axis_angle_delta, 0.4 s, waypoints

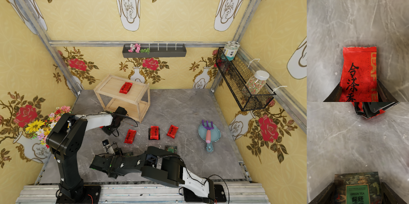R 198 187 13, 62 31 -72, 44 -90 0, 75. L 369 246 14, 29 49 -82, 85 -52 -1, 47. Camera -60 -61 799, 64 0 -77, -1 -100 -1

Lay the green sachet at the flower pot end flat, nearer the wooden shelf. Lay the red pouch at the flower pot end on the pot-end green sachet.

right position: -0.2 -0.4 -0.9; rotation: -0.78 0.57 0.27 2.1; gripper: 7.0
left position: -2.9 1.6 8.4; rotation: -0.02 -0.02 -1.00 14.7; gripper: 4.4
